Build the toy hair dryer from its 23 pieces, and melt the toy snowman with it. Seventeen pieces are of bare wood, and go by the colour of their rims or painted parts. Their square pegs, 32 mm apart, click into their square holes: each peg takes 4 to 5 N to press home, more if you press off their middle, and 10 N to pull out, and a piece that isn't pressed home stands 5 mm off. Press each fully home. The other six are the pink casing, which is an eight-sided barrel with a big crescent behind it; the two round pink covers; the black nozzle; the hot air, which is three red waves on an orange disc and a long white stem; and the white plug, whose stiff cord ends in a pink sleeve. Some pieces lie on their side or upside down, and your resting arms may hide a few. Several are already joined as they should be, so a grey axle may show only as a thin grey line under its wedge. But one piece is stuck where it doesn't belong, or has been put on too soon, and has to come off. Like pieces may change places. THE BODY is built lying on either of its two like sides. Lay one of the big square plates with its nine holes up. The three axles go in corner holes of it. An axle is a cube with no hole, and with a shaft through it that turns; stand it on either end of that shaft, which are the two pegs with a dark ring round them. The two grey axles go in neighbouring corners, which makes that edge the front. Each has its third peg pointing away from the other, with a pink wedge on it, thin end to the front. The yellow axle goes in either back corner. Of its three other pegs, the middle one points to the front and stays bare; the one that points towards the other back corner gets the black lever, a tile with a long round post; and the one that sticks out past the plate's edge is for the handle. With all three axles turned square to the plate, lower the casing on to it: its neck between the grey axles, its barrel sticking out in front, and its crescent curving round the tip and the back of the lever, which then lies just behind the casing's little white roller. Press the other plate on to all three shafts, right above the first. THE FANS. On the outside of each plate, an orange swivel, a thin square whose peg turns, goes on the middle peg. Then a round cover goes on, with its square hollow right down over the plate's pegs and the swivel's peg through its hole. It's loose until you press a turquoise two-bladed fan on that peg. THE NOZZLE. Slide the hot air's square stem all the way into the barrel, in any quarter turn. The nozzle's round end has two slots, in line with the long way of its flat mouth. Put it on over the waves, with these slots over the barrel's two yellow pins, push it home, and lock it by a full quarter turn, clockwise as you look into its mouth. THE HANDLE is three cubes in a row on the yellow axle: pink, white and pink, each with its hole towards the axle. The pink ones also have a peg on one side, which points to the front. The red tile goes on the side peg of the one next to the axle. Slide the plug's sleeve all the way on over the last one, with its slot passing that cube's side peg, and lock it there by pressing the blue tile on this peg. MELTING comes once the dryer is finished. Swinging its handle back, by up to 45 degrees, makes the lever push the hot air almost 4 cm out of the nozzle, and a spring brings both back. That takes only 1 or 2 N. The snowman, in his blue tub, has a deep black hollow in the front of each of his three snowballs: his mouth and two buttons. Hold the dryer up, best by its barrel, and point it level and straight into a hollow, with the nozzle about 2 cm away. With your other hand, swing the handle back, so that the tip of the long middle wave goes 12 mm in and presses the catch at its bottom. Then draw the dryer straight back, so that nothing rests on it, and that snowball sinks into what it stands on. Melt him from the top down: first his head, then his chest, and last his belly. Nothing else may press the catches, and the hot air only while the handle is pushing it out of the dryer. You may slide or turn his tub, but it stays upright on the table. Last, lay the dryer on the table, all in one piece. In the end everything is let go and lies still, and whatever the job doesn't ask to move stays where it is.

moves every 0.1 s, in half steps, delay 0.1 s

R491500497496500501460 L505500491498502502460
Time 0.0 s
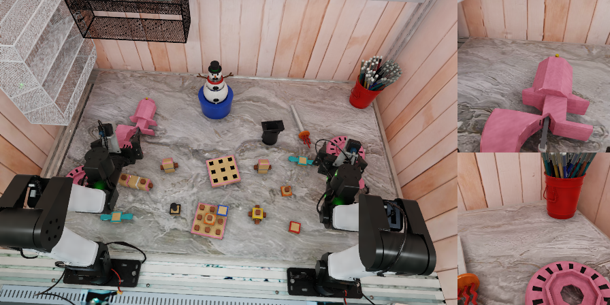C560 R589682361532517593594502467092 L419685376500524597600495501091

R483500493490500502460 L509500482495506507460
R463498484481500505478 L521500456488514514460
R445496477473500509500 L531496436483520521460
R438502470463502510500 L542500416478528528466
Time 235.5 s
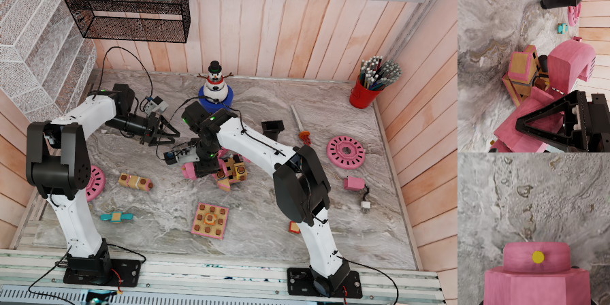C560 R478693349466594499474492596060 L463680369589545493544411492043

R498494500
R494494501500502502490
R488496502500506502490
R490496504
R492498503
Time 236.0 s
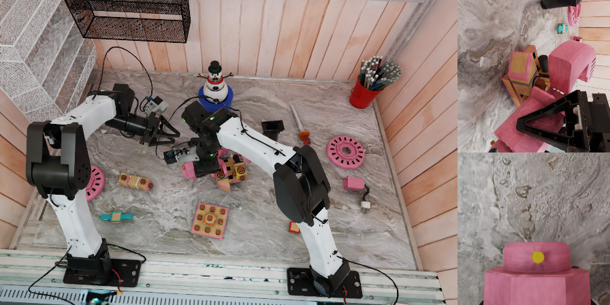C560 R477693350466594499476492597060 L463680369589545493544411492043

R496500503
R496502503500498500490
R496502503
R496502503
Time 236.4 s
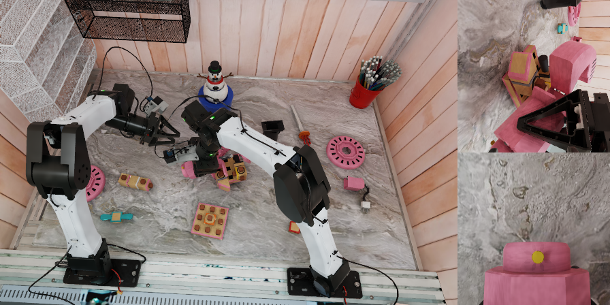C560 R477693350466594500477492597060 L463680369589545493544411492043

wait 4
R497498496
R495498495
R495498495
R495498497
R495498497
R497500494
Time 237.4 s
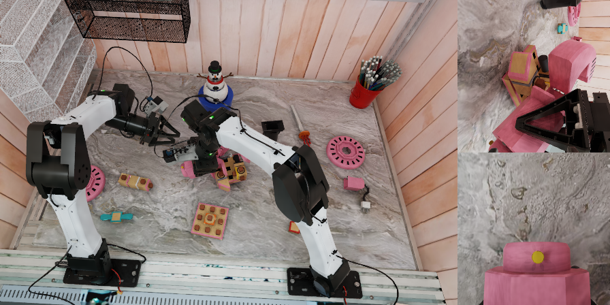C560 R477693350466594500476492597060 L463680369589545493544411492043

R497502494
R497502494
R497502494
R497502494
R497502494
R497502494
R497502494
R499502496
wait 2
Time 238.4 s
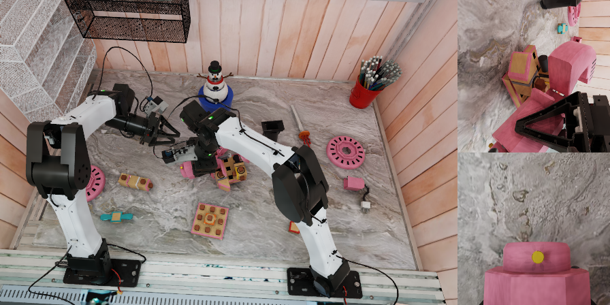C560 R476693350466594499476492597060 L463680369589545493544411492043

hold
R502508500
R502516498498500498490
R502522498495500497490
R500524500495500497490
R502528498495500495490
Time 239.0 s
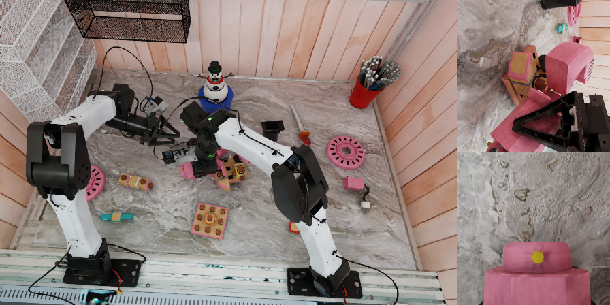C560 R477694349467594498476493597060 L463680369589545493544411492043

R502528498495500495490
R502526498495500495490
R502534498493500495490
R502534498493500495490
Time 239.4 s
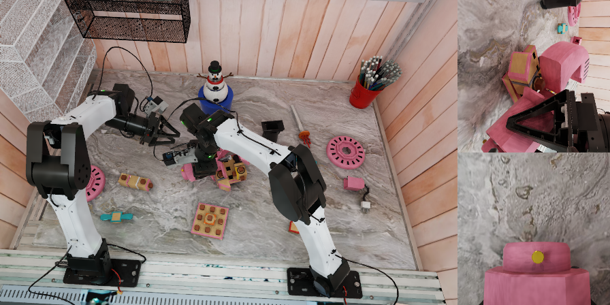C560 R477696349468595497476494597060 L463680369589545493544411492043

R502532498493500495490
R500518500498500498490
R498502500500500500490
hold
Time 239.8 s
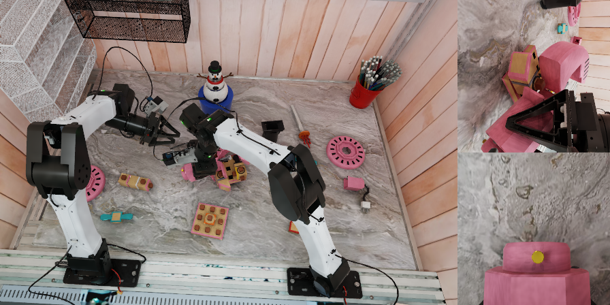C560 R477696349468595497476495597060 L463680369589545493544411492043

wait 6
R502502502498500502490
R505502503496500503490
R509502505493502505490
R513502506489502506490
R513500502486500511490
R517500503486500511490
R521500504488500512490
R525500506490500512490
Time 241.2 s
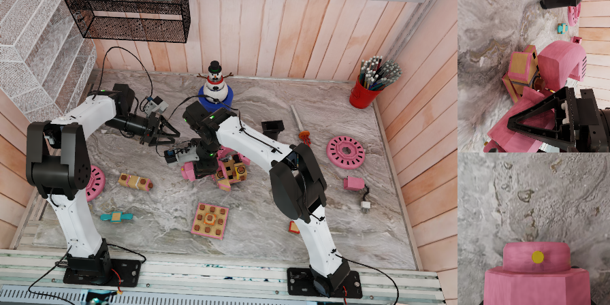C560 R477695349464593493476498597060 L463680369589545493544411492043

R529500505494500511490
R532502507496500511490
R534504508497500507490
R536508508496500503490
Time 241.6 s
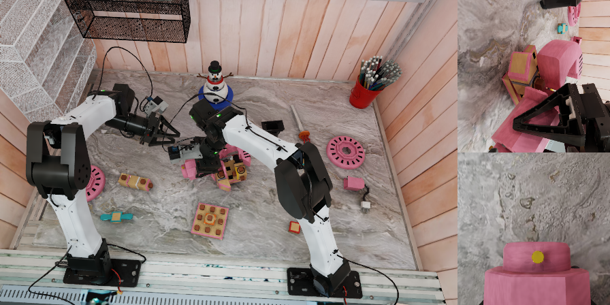C560 R477693349456589490476499597060 L463680369589545493544411492043

R536510508
R534514508
R534514506499500494490
R534514508501500494490
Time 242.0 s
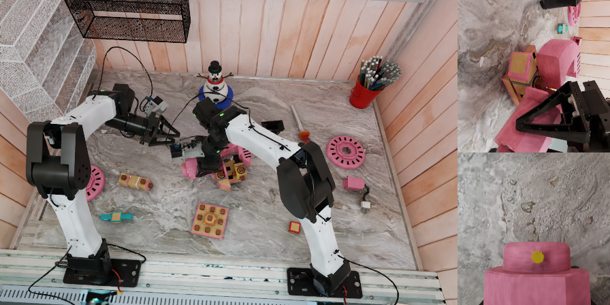C560 R477693349452587489476500597060 L463680369589545493544411492043

R536516508501500492490
R536516508501500492490
R536516508501502492490
R536516508501502492490
R536516508501502492490
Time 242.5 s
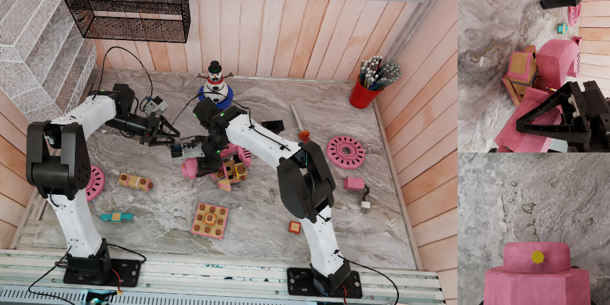C560 R477692349452587488476500597060 L463680369589545493544411492043

R536518508500502490490
R536516508500502490490
R532516507501502492490
R517504503
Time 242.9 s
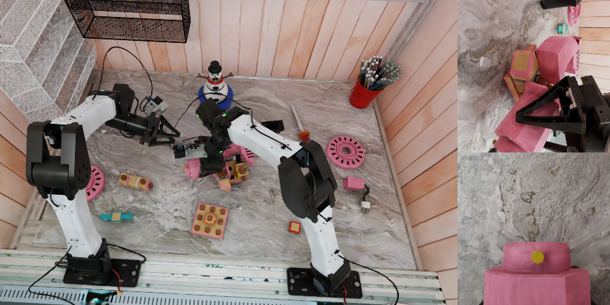C560 R480695350454588489476500597060 L463680369589545493544411492043

R510498500
R508496501
R508496501
R508496501
R508496501
R508496501
R508496501
R508496501
R508496501
R506496501
R506496501
R504496501498502500490
R504496501499502504490
R502496502498502511490
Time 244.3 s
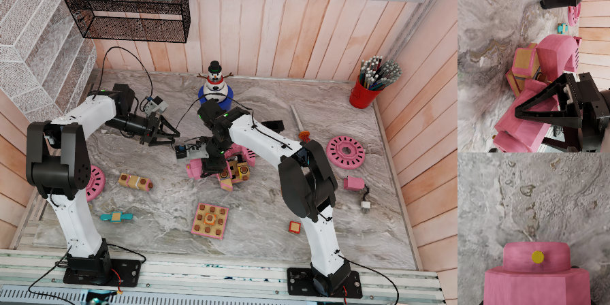C560 R481695350454588489476500597060 L463680369589545493544411492043

R500496502496504515490
R498500502495504517490
R494502499497504517490
R492508499496502515490
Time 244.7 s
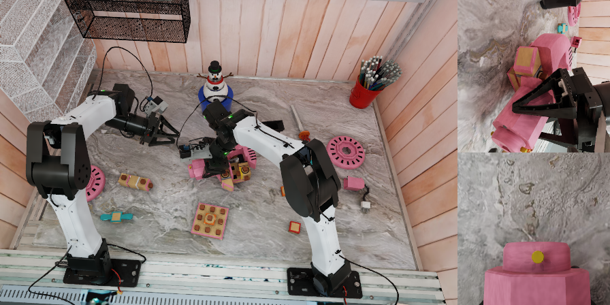C560 R482697351449585488477500597060 L463680369589545493544411492043

R490512500498502513490
R487510498498500511490
R487508496498500511490
R487502496497500509490
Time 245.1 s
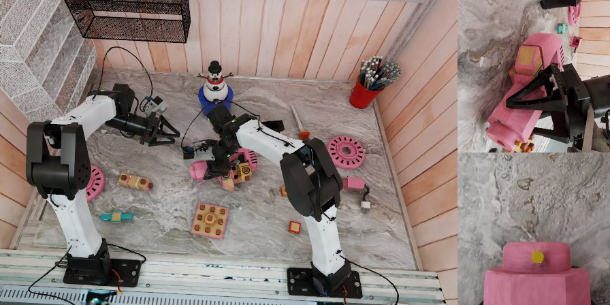C560 R483700351446583488478500598060 L463680369589545493544411492043

R487504496497500507490
R487504496
R487504496
R487504496
R487504496
R487504496
R487504496
R487504496
R487504498
